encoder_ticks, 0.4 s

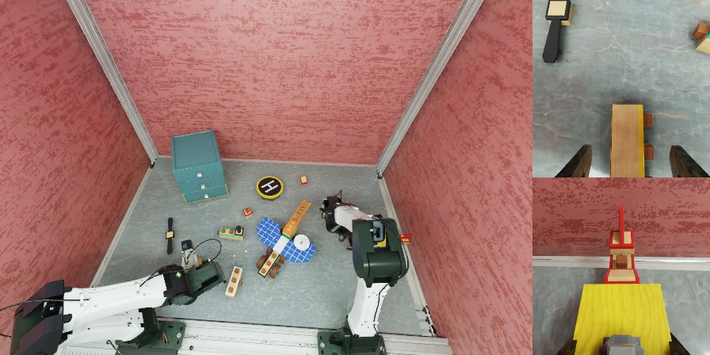R joints 5 114 68 -48 61 97, 341 -421 76, 5 -88 -47, -100 -4 -2, 60. L joints -59 66 31 -44 -39 -73, 188 201 71, 61 20 -77, 31 -95 0, 61. Camera -78 -48 896, 63 3 -77, 6 -100 1
2110,3346,2820,1498,2740,3149,60,1381,2795,2396,1553,1604,1221,61

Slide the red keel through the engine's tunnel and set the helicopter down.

2110,3346,2820,1494,2739,3153,24,1381,2795,2396,1553,1604,1221,61
